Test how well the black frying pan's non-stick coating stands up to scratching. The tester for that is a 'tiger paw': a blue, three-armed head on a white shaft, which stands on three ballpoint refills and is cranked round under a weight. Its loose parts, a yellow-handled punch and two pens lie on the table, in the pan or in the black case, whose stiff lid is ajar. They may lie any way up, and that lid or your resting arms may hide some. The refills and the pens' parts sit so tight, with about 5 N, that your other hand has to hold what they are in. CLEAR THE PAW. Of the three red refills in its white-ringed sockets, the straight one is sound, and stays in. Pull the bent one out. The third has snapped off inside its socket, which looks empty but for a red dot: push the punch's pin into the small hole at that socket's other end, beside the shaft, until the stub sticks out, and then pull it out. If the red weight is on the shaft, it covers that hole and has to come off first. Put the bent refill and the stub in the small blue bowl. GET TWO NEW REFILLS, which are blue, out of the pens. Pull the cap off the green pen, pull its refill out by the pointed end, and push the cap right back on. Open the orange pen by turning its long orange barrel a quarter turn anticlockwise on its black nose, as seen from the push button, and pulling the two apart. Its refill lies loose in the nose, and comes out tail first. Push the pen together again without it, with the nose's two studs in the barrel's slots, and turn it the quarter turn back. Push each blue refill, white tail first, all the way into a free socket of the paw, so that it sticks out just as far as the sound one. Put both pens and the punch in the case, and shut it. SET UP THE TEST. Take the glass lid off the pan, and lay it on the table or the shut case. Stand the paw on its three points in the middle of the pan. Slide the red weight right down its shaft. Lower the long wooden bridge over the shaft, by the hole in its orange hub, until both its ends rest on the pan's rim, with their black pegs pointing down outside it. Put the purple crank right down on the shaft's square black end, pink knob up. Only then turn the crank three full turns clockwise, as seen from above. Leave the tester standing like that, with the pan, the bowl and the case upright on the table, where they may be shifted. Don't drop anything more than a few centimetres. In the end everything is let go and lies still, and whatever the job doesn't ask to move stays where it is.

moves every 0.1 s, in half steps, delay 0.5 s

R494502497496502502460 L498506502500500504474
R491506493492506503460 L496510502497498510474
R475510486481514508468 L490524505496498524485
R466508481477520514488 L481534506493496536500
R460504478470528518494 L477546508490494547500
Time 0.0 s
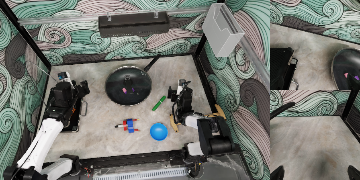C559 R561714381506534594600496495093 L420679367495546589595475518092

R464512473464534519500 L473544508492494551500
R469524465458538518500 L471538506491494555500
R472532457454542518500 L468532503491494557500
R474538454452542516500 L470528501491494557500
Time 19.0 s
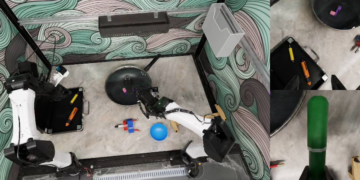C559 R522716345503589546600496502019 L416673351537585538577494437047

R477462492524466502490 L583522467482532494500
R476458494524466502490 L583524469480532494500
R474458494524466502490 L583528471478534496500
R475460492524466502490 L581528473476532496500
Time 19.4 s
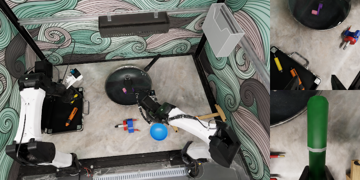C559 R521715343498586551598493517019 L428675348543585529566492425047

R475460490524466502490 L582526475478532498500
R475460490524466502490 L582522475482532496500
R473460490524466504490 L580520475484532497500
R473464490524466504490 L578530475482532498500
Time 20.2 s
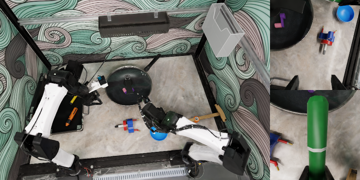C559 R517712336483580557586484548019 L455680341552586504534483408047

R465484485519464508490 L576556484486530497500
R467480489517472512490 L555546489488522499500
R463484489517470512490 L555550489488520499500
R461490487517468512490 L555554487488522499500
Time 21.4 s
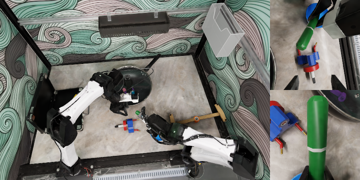C559 R514719328465574557556468576019 L485699334548583473494473404047

R464468499510486519490 L513520491492502501500
R466462501508492519490 L515524487490502503500
R470462501506494519490 L513528483488500503500
R472464502507494517490 L512532483486500505500
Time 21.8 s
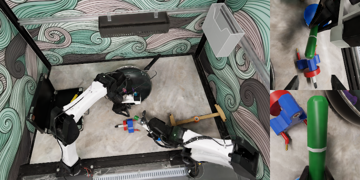C559 R512725326460573555545464581019 L487701334548583471490472404047

R474466502507496517490 L512536483485498507500
R476468502507496517490 L509530485487498507500
R482476502505498512490 L505528484485498507500
R490484503501498508490 L499526486485498507500
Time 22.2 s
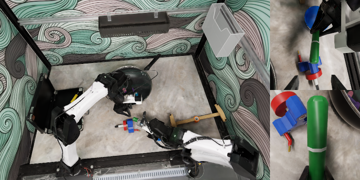C559 R511726325457572555542463583019 L490701334549583473488475404047

R496494502 L497524488485498507500
L497526488485498507500
L497524488485498507500
R500496502 L497522488485498507500
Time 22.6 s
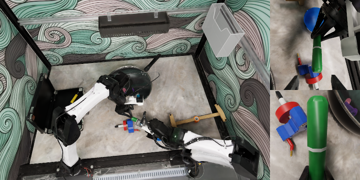C559 R509722325452568556543463582019 L491703333549583472488475404047

R500496502 L497516490490498505500
L497506490494498503500
L497500494
L498496496
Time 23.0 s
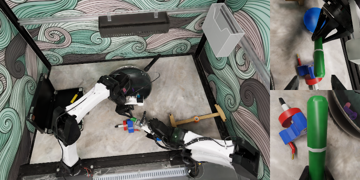C559 R508722325450567555542464583019 L491704333549582471488474404047

L500496498
L500496500
L500496500
L500496500
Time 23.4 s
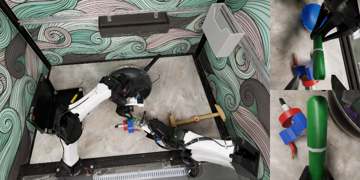C559 R507721325450567555542464583019 L491706332547582468490469406047

L500496500
L500496500
L500496500
L500496500
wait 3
L500496502
L500496502
L500496502
L500496502
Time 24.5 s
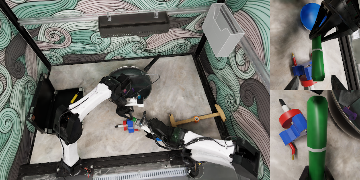C559 R507721325450567555542464583019 L491706331547582468490468406047

L500498500
hold
L502504496500500502500
L505510492500500504500
L509520489
L509530489501500506500
L506524495
L508520501
L508518505506498503500
L508520505506498503500
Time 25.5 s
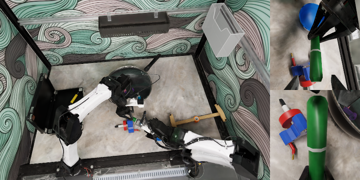C559 R507721325450567555542464583019 L491707330546582467490468406047

L508522503
L508520505
L508520505
L508518505
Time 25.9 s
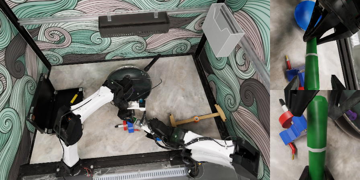C559 R507721325450567555542464583019 L493710328545582466490467406047

L505516506
L501512506
L499508510
L497508508
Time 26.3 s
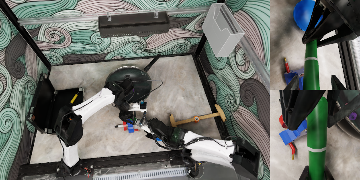C559 R507721325450567555542464583020 L494712327545582466490467406047

L497508508
L497508508
L497506506
L498506504
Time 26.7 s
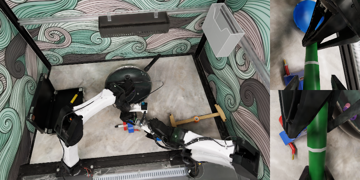C559 R507721325450567555542464583020 L495713326546582466490467406047

L498504502
hold
hold
hold
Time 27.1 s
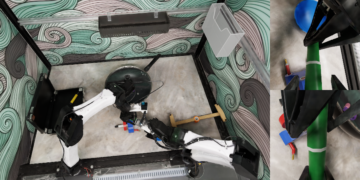C559 R507721325450567555542464583020 L495714327545583468491468406047

L500500500498500500460
L500500500498500500460
L502500500498500500474
L500500500498500500480
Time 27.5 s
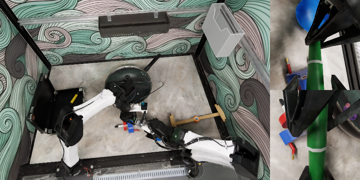C559 R507721325450567555542464583020 L495714327545584468491469405047

L500500500498500500480
L500500500498500500480
hold
hold
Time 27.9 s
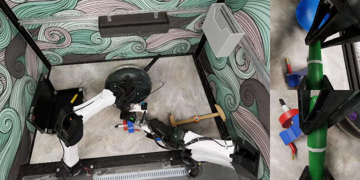C559 R508721325450567555542464583020 L495714327545584468491469405021

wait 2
R504506498500502496490 L500500500
R510512497499502494490 L498498502500500502490
R522528496495502488490 L492496505500498502490
R533542495493504483490 L485496507500496504490
R535546491492504481490 L485496507
R539552487492502481490 L481494508
R545560486490502479490 L477492510502496504490
R545560486490502477490 L477494510
R543556486490502479490 L477492508
